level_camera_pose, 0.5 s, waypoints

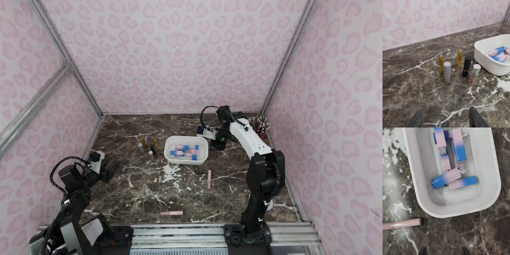R 112 727 480, -32 94 9, 26 0 96, 36. L -371 737 396, 48 26 84, 87 -2 -49, 49. Camera 885, 0 77 64, 100 -1 0
R528682370468594509526500596036 L407684349548526584587498451049

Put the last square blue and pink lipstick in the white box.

R552682357469594513540501591037 L407684349548526584587498451050
